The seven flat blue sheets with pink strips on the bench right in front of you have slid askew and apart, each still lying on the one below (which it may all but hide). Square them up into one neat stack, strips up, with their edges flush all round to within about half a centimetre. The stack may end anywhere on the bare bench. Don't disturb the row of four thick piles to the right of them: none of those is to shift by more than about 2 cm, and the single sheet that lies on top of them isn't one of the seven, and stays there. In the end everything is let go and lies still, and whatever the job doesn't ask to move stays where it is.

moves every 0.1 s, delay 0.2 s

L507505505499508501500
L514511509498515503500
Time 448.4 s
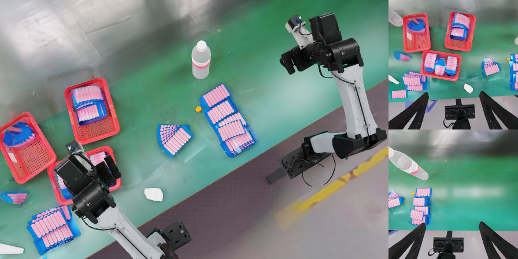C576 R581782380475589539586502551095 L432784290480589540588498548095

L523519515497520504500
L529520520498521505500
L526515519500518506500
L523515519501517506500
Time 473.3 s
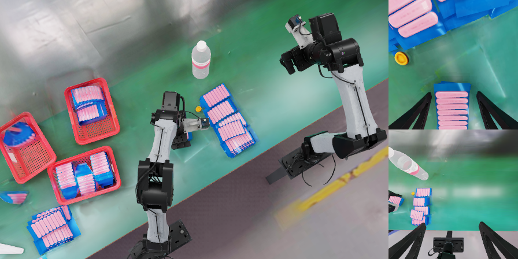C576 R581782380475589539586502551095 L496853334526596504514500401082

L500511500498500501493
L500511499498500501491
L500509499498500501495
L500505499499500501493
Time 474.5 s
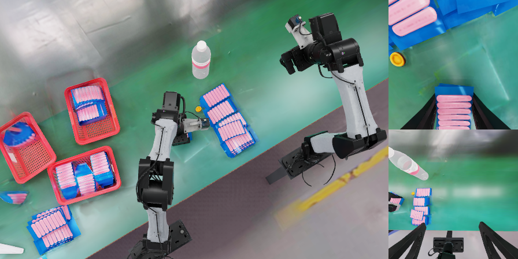C576 R581782380475589539586502551095 L496855334526597503514500401059

L499493500499500500510
L499488501500500500516
L499484503500500500512
L495481503501500500516
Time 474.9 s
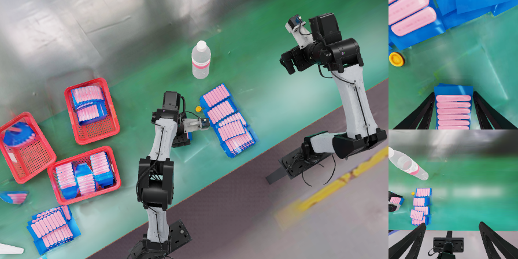C576 R581782380475589539586502551095 L496855334526597503514499401074

L492478502501500500511
L479481499501500500506
L471482497
L470482499
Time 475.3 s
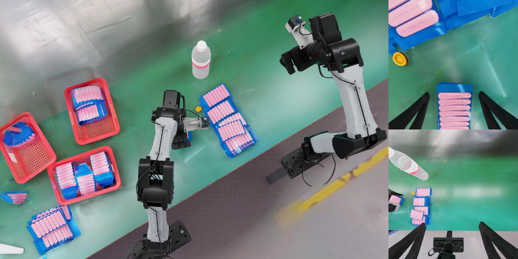C576 R581782380475589539586502551095 L495854334525597501514498401092

L473483498503500499500
L480484497503502499500
L482485496503502499500
L484486496503501499500
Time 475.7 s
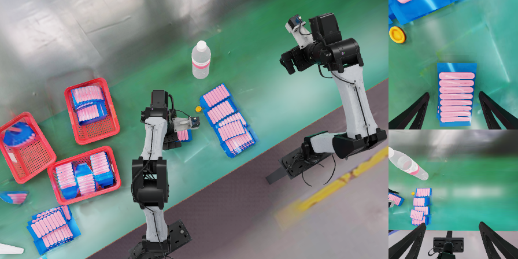C576 R581782380475589539586502551095 L487854333525597501515497401092

L485485496
L490484497503501499500
L492485498503501499500
L492486498503501499500
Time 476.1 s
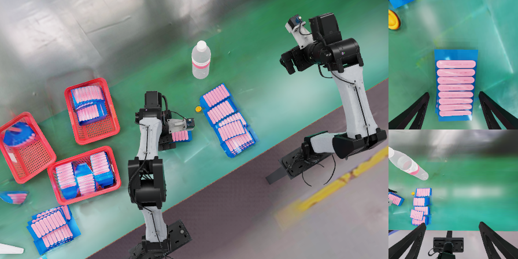C576 R581782380475589539586502551095 L482855333525597501515497401092

L491488498
L490489498
L492489498
L493489498
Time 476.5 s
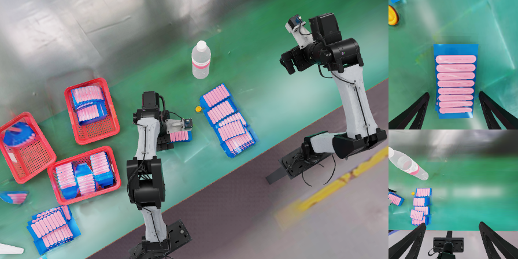C576 R581782380475589539586502551095 L481855332525597501513497401092

L493489498
L494489498
L494489498
L494489498
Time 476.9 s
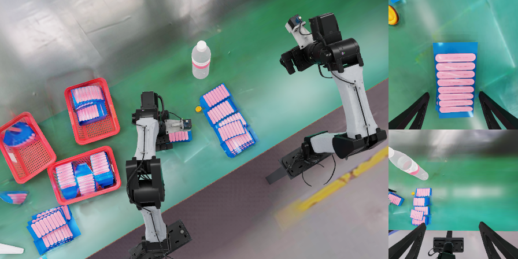C576 R581782380475589539586502551095 L480855332526597501512498401092

L495489498
L498489500
L501491501
L502494500
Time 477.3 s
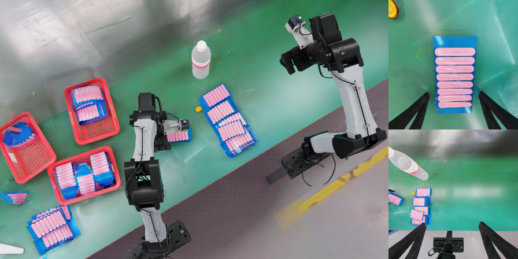C576 R581782380475589539586502551095 L478854332526597502514498401092

L502497500
L502499501
L502499501
L501499502
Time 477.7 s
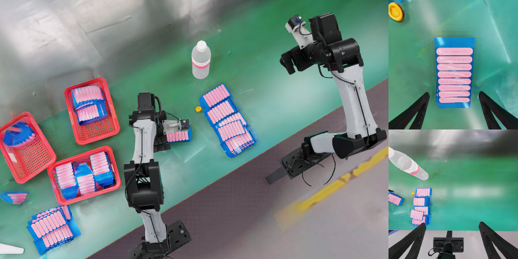C576 R581782380475589539586502551095 L478852332526597503514499401092

L501499502
L500499502
L501499502
L500499502
L501499502
L500499502
L497499501
L492500500
L493504498
L493508498
L496511497500500500495
L498514497500500500495
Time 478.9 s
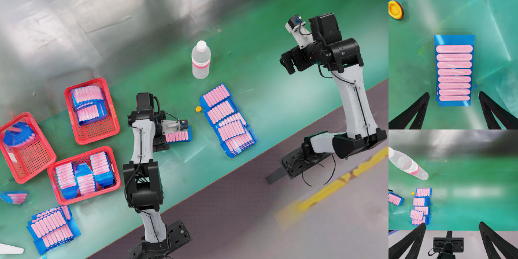C576 R581782380475589539586502551095 L477852332526597503513500401092

L499514496499500500490
L498513497499499500493
L498511497499499500490
L499511496498499500493
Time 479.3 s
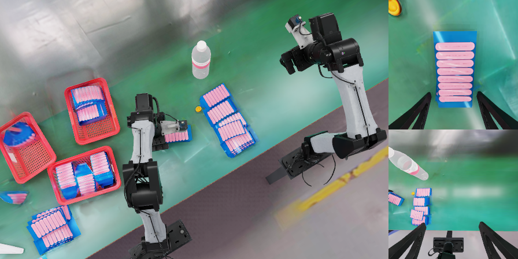C576 R581782380475589539586502551095 L477854332525597504513501401084

R491506494498502500460 L499510495498499499491
R483512488495503499460 L499510495498499499494
R474519482494504499460 L499510495498499499492
R472522480495507499460 L499509495498499500495
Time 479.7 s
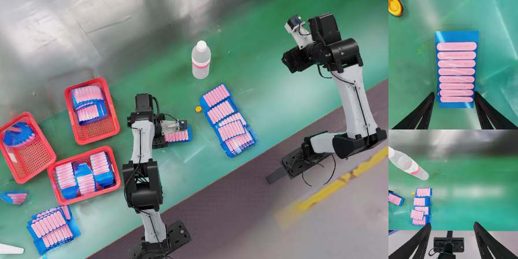C576 R579783379475589538586503551066 L477854332525597505513502401072

R472523480496509499460 L499506497
R481514487498509500473 L500506496
R482513489499510501490 L500506496497500500495
R479515489499510500500 L500506496497500500495
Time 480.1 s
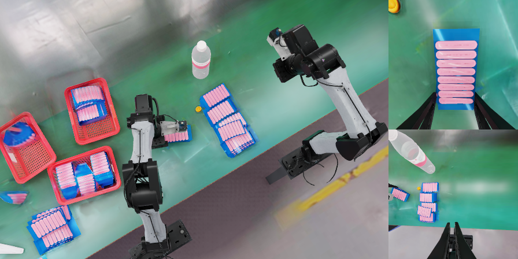C576 R568791371476593530585505552005 L476855332526597505514502401066

R474520484498509500500 L500506495
R479515488499507500500 L500505494497500500500
R480517490498509500500 L500505494497500500500
R477520490498509499500 L500505494497500500500
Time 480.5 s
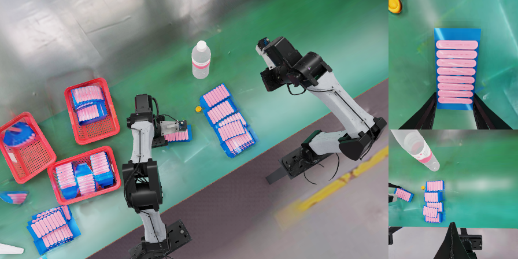C576 R560796365477593528587507549000 L476855332526596506514503401062

R471525486497508498500 L500505494497500500500
R477521489497507498500 L500505495497500500500
R478520491498509499500 L500505495497500500493
R477521490498509499500 L500505495497500500493
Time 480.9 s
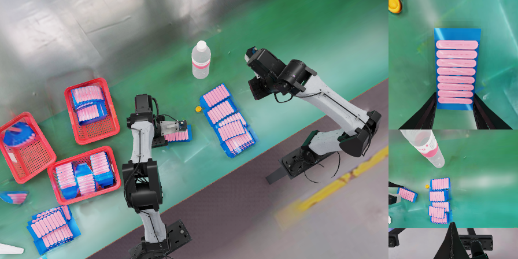C576 R552802359479595525589508546000 L476855332526596506514503401062

R472526486498508499500 L500504494497500500500
R477522489498507498500 L500505493496500500500
R478522490498507499500 L500503494496500500505
R476522490498508499500 L500502494496500501505
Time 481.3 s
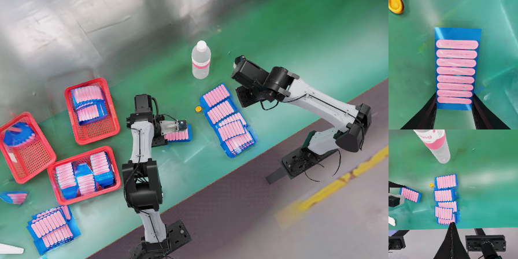C576 R544808354481596521590509542000 L476855333526596507514503401059

R471525486498507499500 L500500494496500501500
R478522489498506498500 L500500496
R478523490498507498500 L499498496497500501509
R477523489498507499500 L499496496498500501509
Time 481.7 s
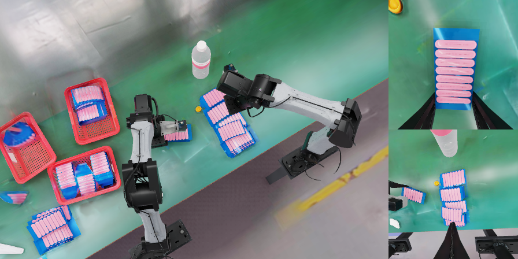C576 R535814349482597518592510538000 L476855332527596506514502401063

R471527485497506499500 L499495498498501501505
R476521489498505499500 L499495500
R475520490498506500500 L498492500499500501511
R472519489497507501500 L497490501500500501511
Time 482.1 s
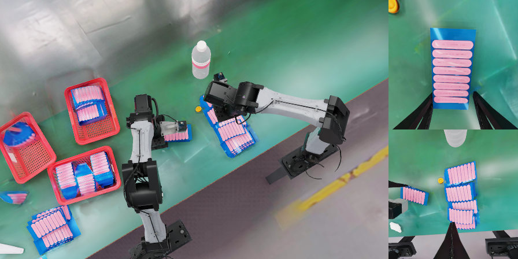C576 R528822345485598515594509534000 L477855331527596504514500401071

R471518488497506501500 L497488503501500501506
R470522487495506500500 L489489505
R473522488494507500500 L484488504
R478516491495506500500 L483488504503500502500
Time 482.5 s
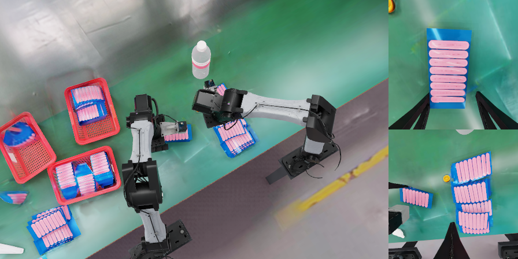C576 R520829341486598513595509530000 L477854330527596501514497401081

R482515492495506500500 L480490505503500502500
R484513492495505500500 L480491506504501503500
R485513493495505499500 L479491507504501503500
R488513493495504499500 L481492508504501503500
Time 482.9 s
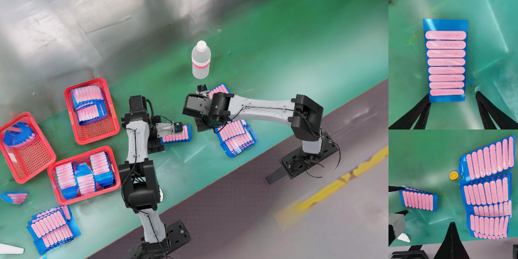C576 R514835339487599508596511524000 L473854329528596500514496401081

R490512494495504498500 L487490510505501503500
R493510495496503499500 L489490511505501503500
R493508496496503499500 L488491511505500503500
R496507496497503498500 L489491511505500503500
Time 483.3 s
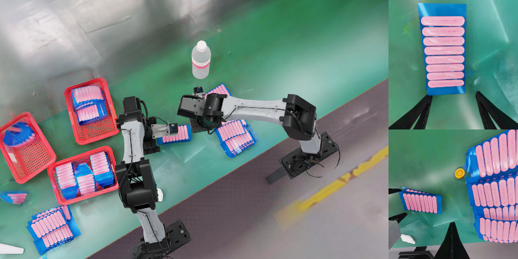C576 R510839337487599504597512520000 L470854328529596499514495401081

R496507497496503498500 L489491511505500504500
R496508497495504498500 L489491511505500504500
R497509498495504497500 L489492511505500504500
R498507498496503497500 L489492511505500504500
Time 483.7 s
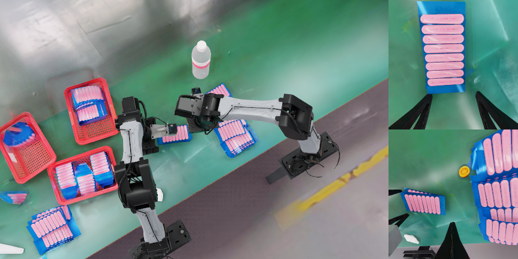C576 R507840336486599501598513518000 L469854327529596499513495401081

R500505499498502497500 L490492511505499504500
R503503499499502497500 L490491511505499504500
R503503500499501497500 L490492511505499504500
R504503500499501497500 L490492511505499504500
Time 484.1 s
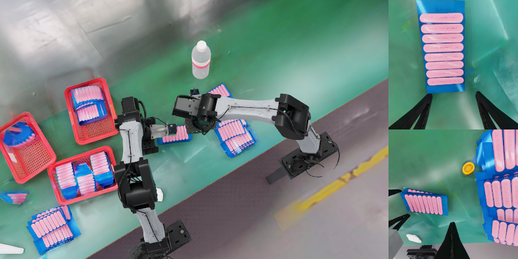C576 R506842335486599498598514516000 L469854327529596499513495401081

R504503500499501497500 L491492511505499504500
R504503500 L494492511505500503500
R503503500 L499492511505500501500
R502502501 L502492510504500500500
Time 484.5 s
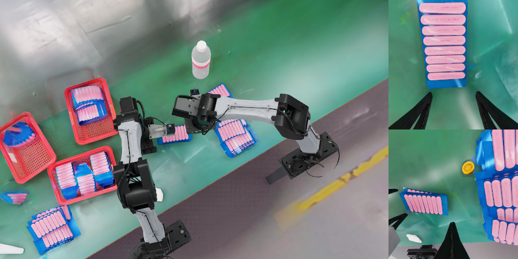C576 R506842335487599498598513515000 L466855327526596499514496401081

L503493507503500499500
L504494504
L504496502
L503497501
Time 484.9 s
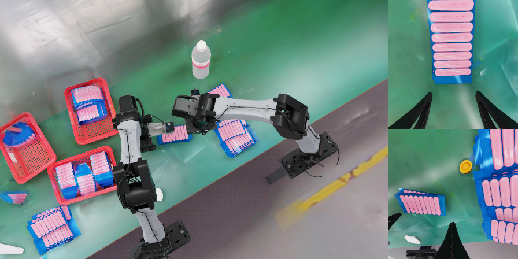C576 R507843335489599497598511515000 L465853330525597502514498401081

L503497501
L503497501
L502497501
L501497501
L501497501
L500497501
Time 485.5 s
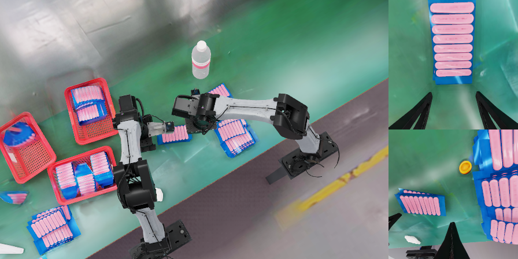C576 R507842335489599497598511514000 L466853330526597502514499401081

L500498500
L500498500
hold
hold
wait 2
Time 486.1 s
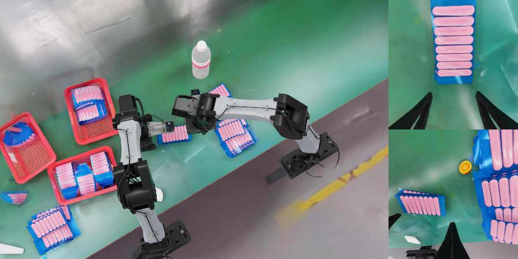C576 R507842335489599497598511514000 L466853330526597503514499401081

hold
R503499498501503500500 L506500500500504500500
R507500497500507500500 L513500502499507500500
R511500496501509500500 L519499503499510500500
R513499495501510500500 L521500504498511500500
R511494496501508502500 L515504500497509500500
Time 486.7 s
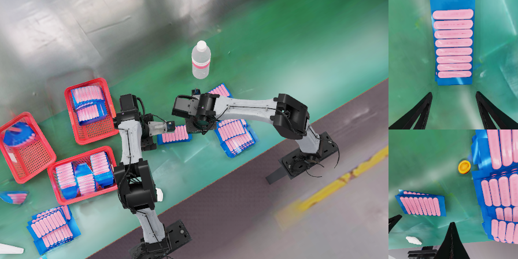C576 R507843335490599497599511511000 L467852331526597503512500401081

R507489499502508503500 L511508497496508500500
R506489498502507503500 L509511495495507500500
R507491498503506503500 L510512496495507500500
R509493498502506502500 L511513497495507500500
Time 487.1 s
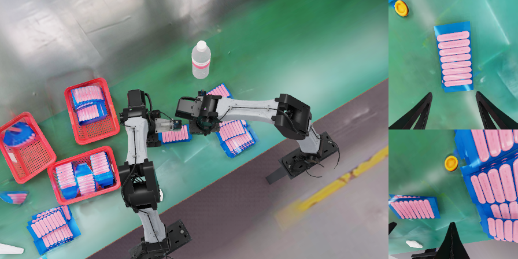C576 R510844335491600497600510502000 L472849333526597503504502400081

R507493498503504502500 L508515497495506500500
R503492498503502502500 L506518495494504500500
R503492498503501502500 L506519494495503500500
R503493498 L505519494495503500500
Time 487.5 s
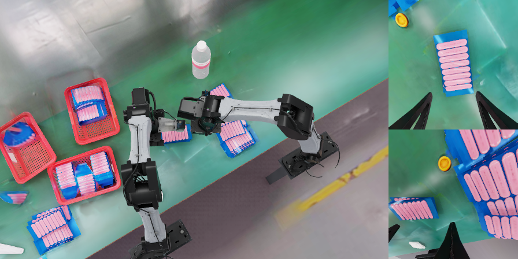C576 R512844335490599498599510497000 L475848334526597502500502400081

R503492498 L504518494495502500500
R503493498 L502518494495502500500
R502496499 L501518494495502500500
L501518494495502500500
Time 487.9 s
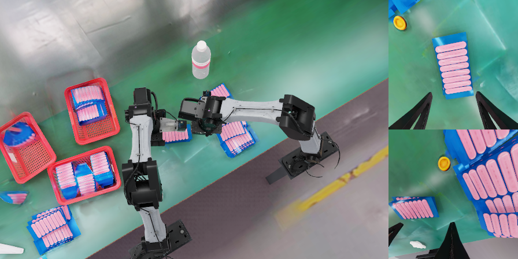C576 R512843334489599499599511496000 L476849334526597501498502400081

L501518494495502500500
L501515495496502500500
L501509496
L501504498
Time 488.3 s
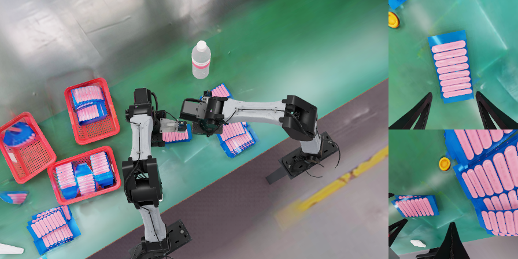C576 R512842334488599501599512496000 L476852333526596498498499400081

L500502498
hold
hold
hold
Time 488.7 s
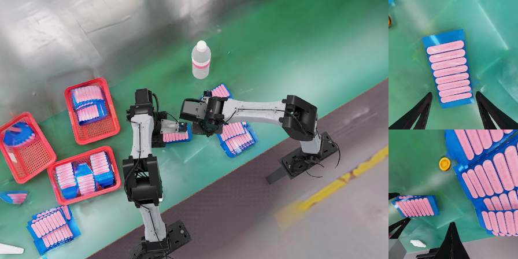C576 R512842334488599501599512496000 L477853332526596497496498400081

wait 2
L499503499
L499507498
L499509498
L499509499
L499506503
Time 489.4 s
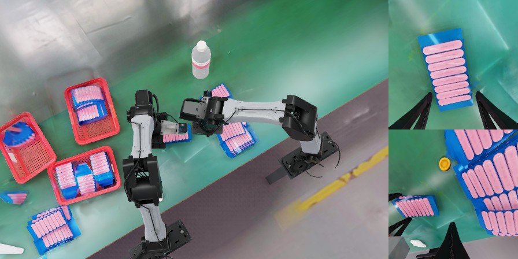C576 R512842334488599501599512496000 L477854331526596496496497400081

L499506504
L499506505500499501491
L499506507500499501491
L499506508500499501490
L499505507499499500495
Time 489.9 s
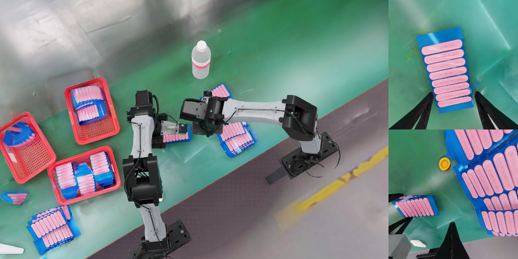C576 R512842334488599501599512496000 L477855332526596497496498400076

L499506506499499500493
L499506506
L499506506499499501494
L499506505
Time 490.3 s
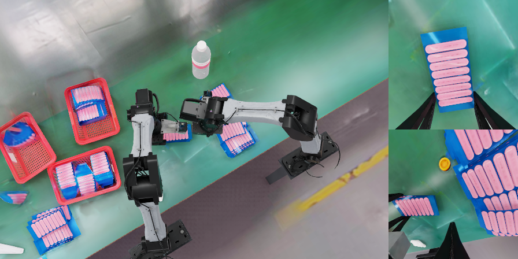C576 R512842334488599501599512496000 L477855333527596497496498400066

L499506505499499501495
L499506505
L499506505500499501495
L499506505500499501495
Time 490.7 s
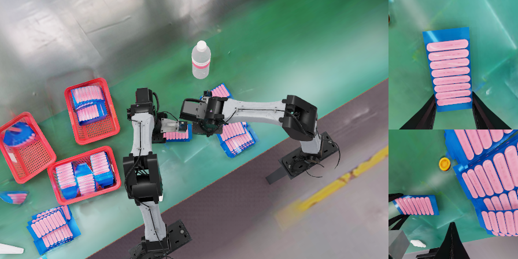C576 R512842334488599501599512496000 L477855334527596497496498400060

L499506505500499501495
L499506504500499501505
L499503504501499501514
L499500503502499501500
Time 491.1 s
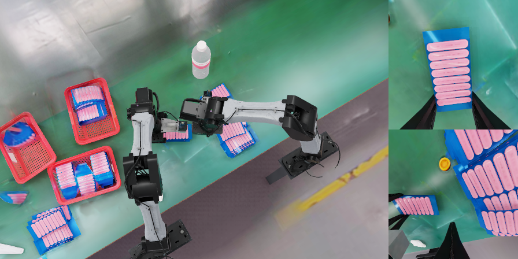C576 R512842334488599501599512496000 L477855334527596497496498400059

L499497502502499501507
L499494502
L499490501501499500508
L498486500500499500509
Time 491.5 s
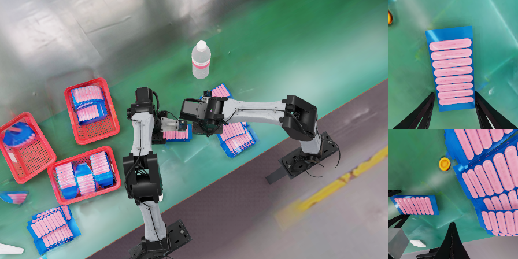C576 R512842334488599501599512496000 L477855335526597498496499400071

L491484500500500500510
L484483501500500500505
L480487500
L478492497
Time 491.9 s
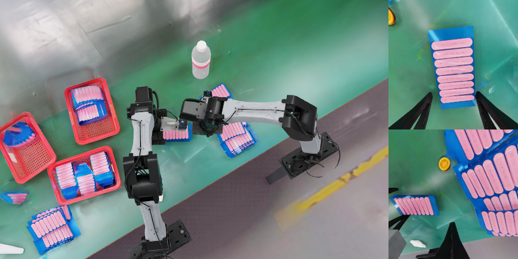C576 R512842334488599501599512496000 L476854336526597499496500400082

L480495495
L485494496
L489493498
L490492499
